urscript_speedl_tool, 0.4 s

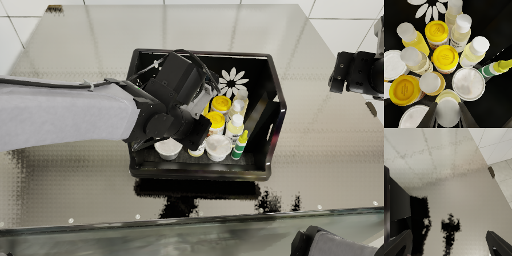R 332 322 392, 14 75 65, 98 1 -22, 91. L 35 454 381, 41 75 52, 79 -1 -61, 27. Camera 556, 4 76 64, 100 -5 0

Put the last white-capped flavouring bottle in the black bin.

speedl(in_tool([0.000, 0.000, 0.000, 0.00, 0.00, 0.00]), a=5) # right
rq_move(0) # right
speedl(in_tool([-0.003, 0.000, 0.000, 0.00, 0.00, 0.00]), a=5) # left
rq_move(255) # left
